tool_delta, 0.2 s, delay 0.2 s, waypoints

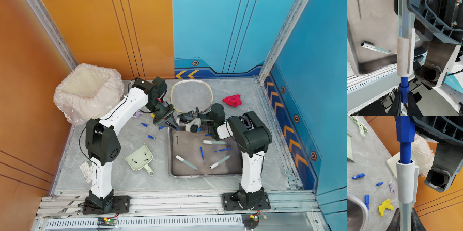R 11 768 486, -99 2 12, 4 -86 51, 14. L -9 710 404, 62 71 -33, 78 -55 29, 10. Camera 912, -2 84 55, 100 2 0

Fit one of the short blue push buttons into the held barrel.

R510500503502506497486 L509496503502507504490
